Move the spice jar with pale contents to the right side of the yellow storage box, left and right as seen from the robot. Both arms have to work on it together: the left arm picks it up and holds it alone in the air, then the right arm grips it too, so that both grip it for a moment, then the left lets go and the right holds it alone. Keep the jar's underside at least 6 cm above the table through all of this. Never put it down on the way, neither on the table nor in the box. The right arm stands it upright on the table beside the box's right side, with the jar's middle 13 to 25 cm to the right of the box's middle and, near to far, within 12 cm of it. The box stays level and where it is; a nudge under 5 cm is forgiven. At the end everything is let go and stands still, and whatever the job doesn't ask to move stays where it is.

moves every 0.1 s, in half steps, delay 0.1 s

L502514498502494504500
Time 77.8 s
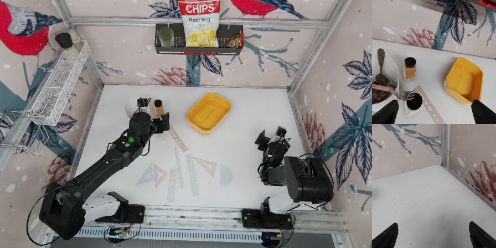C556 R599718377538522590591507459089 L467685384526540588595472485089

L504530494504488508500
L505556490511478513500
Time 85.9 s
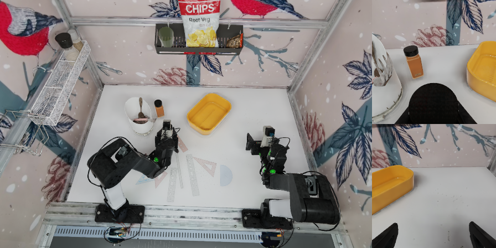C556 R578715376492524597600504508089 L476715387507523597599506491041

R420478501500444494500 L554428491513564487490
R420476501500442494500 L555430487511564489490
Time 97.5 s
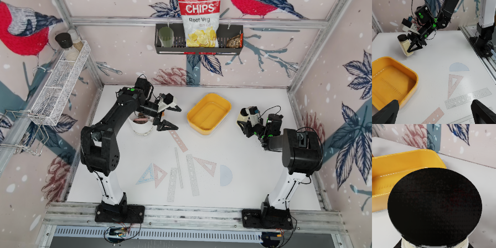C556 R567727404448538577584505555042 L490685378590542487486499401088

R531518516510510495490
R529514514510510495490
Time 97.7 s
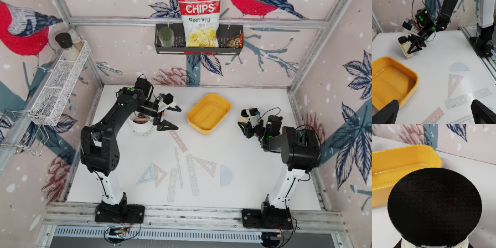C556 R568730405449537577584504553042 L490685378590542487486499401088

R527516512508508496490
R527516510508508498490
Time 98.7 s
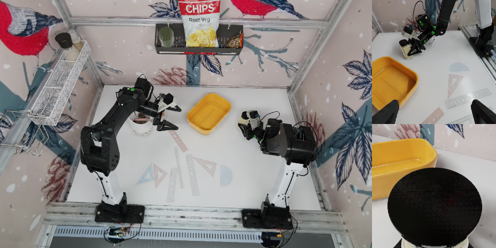C556 R570735406450536579585503552042 L490685378590542487486499401088

R518502507504506498490
R518502507504506498490
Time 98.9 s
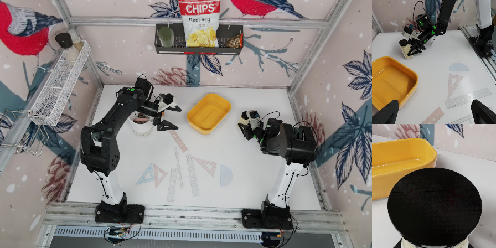C556 R570735406450536579585503552042 L490685378590542487486499401088

R516502505502506498490
R512502503
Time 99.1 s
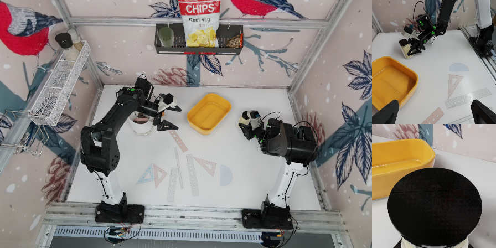C556 R571735407451535580586502552042 L490685378590542487486499401088

R506502504
R504502502
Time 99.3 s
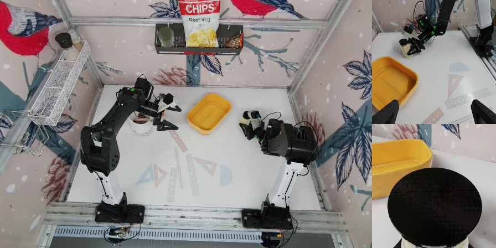C556 R572735407452535580586502551042 L490685378590542487486499401088

hold
hold
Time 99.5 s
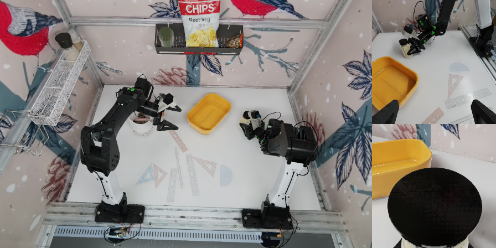C556 R572735407452535581586502550042 L490685378590542487486499401088

hold
hold
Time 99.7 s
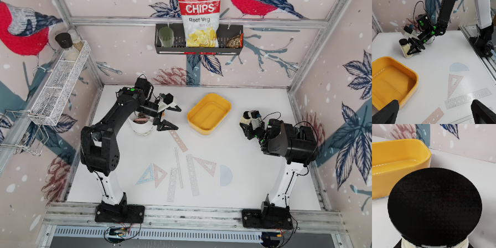C556 R573735407453535581587501550042 L490685378590542487486499401088

hold
R498500500500498500540
R498500500500498500540
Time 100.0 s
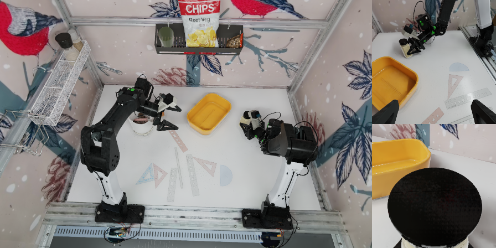C556 R573735407453535581587501550043 L490685378590542487486499401088

R500502500500500500540
R498504498498498500512
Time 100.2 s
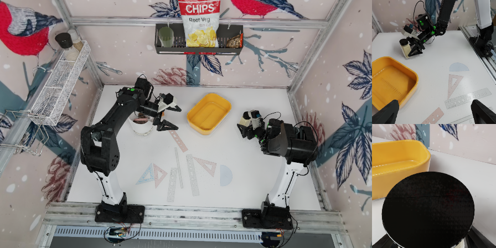C556 R573735407453534581587501550080 L490685378590542487486499401088

R498506498498498500507
R498506498
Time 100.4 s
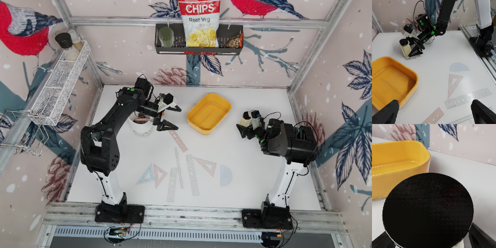C556 R573735408453534581587500550087 L490685378590542487486499401088

R498506498
R498506498
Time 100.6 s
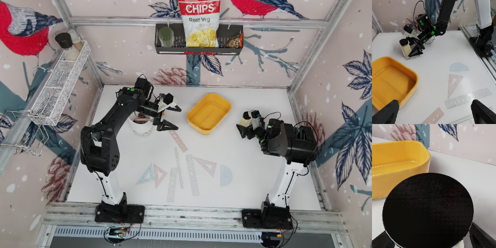C556 R573735408453534581587500550088 L490685378590542487486499401088

R498506498
R501482490
R507456484
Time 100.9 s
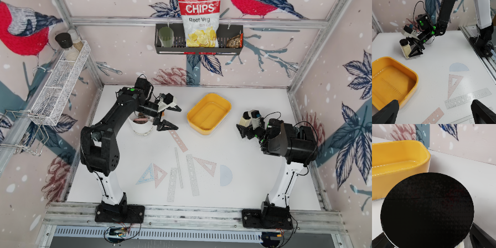C556 R573735408453534581587501550088 L490685378590542487486499401088

R520420463
R531386446
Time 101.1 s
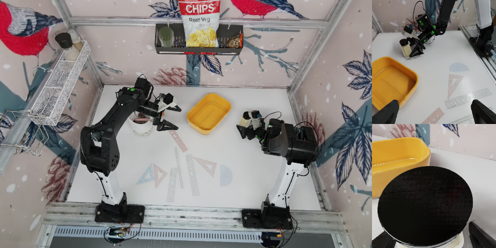C556 R573734406453536580587503550088 L490685378590542487486499401088

R534394428
R531424418
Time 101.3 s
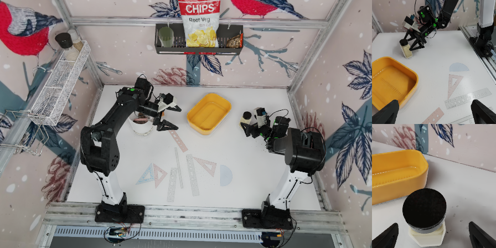C556 R577723404454533582587500549088 L490685378590542487486499401088

R512474435492496500500
R497502454490496503500
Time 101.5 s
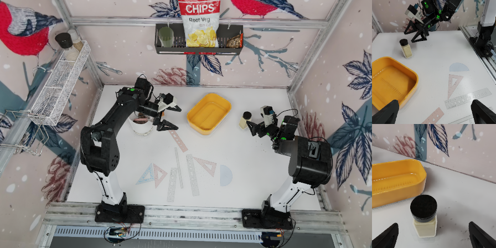C556 R581716399455532583588498548088 L490685378590542487486499401088

R486512475492494502500
R487510481494496502500
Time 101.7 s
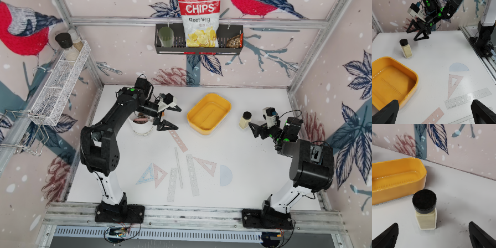C556 R582716397455533583588500548088 L490685378590542487486499401088

R487502485
R489500487
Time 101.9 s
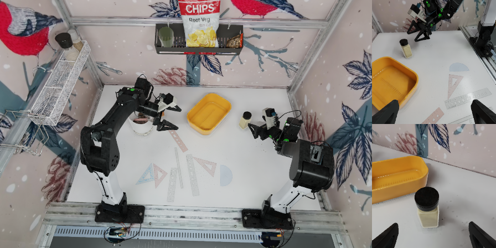C556 R582717396454534582587501549088 L490685378590542487486499401088

R491498489
R494492494
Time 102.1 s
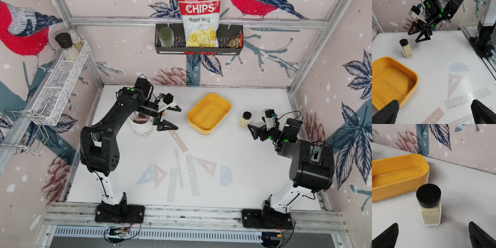C556 R581718395453535581587502549088 L490685378590542487486499401088

R496490498
R496494500
